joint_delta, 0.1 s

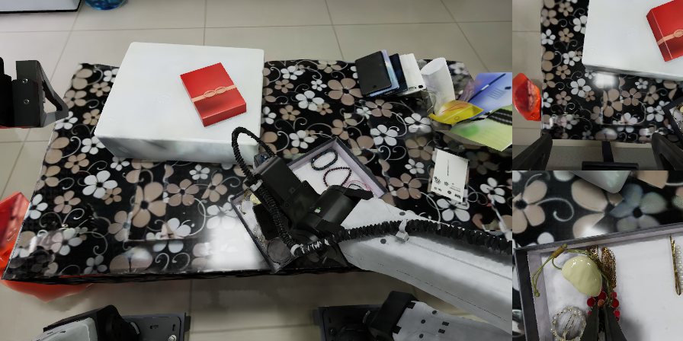R joints 44 79 36 -23 11 19, 228 -51 49, 42 15 -89, 38 -92 2, 6. L joints 14 77 98 -84 6 10, 273 280 313, 45 1 -89, 4 -100 1, 94. Camera 52 0 566, 46 -3 -89, -4 -100 2

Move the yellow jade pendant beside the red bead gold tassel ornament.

R507504504500480488495
